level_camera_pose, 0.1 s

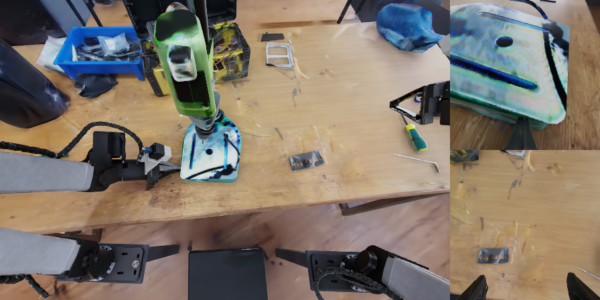R 364 298 242, -17 78 60, 97 4 23, 76. L -148 533 190, 87 46 18, 24 -7 -97, 0. Camera 557, -1 90 43, 100 1 0
R591574311483578560597504523076 L463633297587546518524493403000

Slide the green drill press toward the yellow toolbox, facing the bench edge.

R594573309486579559598501522078 L467631296588544517521496402000
